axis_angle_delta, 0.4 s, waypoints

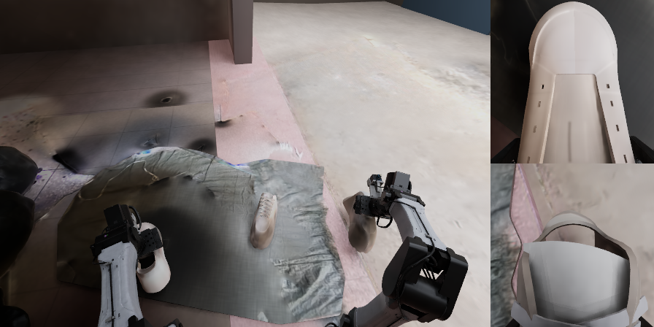R 379 -423 139, 47 -9 -88, -24 -97 -2, 70. L 254 382 151, 32 18 -93, 46 -89 -1, 85. Camera -48 53 856, 69 -3 -72, -4 -100 0

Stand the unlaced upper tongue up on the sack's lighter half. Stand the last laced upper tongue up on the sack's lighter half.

right position: 1.8 13.7 1.8; rotation: -0.40 -0.40 -0.83 5.0; gripper: 6.6
left position: 8.9 -16.0 0.7; rotation: -0.01 -0.01 -1.00 29.5; gripper: 8.0
